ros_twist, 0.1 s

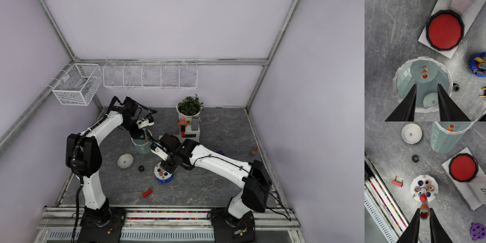R 201 7 172, 22 37 -90, 85 -53 -1, 19. L 399 170 128, 14 -28 -95, -86 -51 2, 36. Camera -132 -64 886, 64 0 -77, 0 -100 0

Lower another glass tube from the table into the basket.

right_twist: {linear: {x: -0.006, y: 0.021, z: -0.070}, angular: {x: -0.02, y: 0.00, z: 0.06}}
right_gripper: {position: 0.000}
left_twist: {linear: {x: 0.004, y: -0.003, z: -0.007}, angular: {x: 0.00, y: 0.00, z: 0.00}}
left_gripper: {position: 0.036}
